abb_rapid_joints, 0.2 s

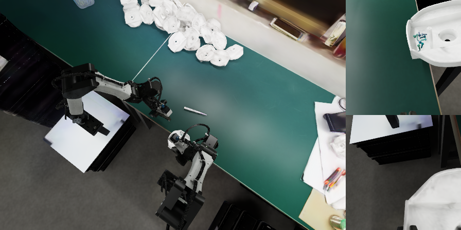R joints 1 76 32 -57 -46 -85, 135 -185 67, -15 72 -68, 97 -4 -26, 5. L joints -42 113 55 15 44 33, 249 -76 57, -9 -86 -50, -100 9 1, 3. Camera 52 -244 970, 24 17 -96, 57 -82 -1
T_ROB_R: MoveAbsJ [1.1,76.2,32.0,-56.8,-46.0,-84.6], vmax, fine, tool0;
T_ROB_R: g_MoveTo 5.3;
T_ROB_L: MoveAbsJ [-42.3,113.3,54.7,14.6,44.2,33.0], vmax, fine, tool0;
T_ROB_L: g_MoveTo 2.7;

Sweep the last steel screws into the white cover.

T_ROB_R: MoveAbsJ [-2.8,84.4,39.3,-59.0,-44.3,-92.3], vmax, fine, tool0;
T_ROB_R: g_MoveTo 0.0;
T_ROB_L: g_MoveTo 3.0;
